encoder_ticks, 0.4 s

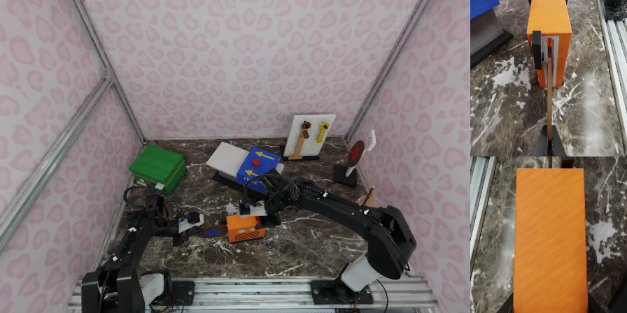R joints 42 92 69 -48 -24 -54, 212 -16 123, -8 49 -87, 99 17 1, 50. L joints 7 66 34 -54 55 88, 180 188 108, 13 -81 -57, -99 -14 -3, 4. Camera -111 64 887, 64 -1 -77, -1 -100 0
2523,3099,2833,1500,1777,1438,50,2131,2796,2434,1428,2668,3049,4

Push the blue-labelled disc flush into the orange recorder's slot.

2523,3099,2833,1500,1777,1438,8,2102,2781,2415,1480,2666,2980,0
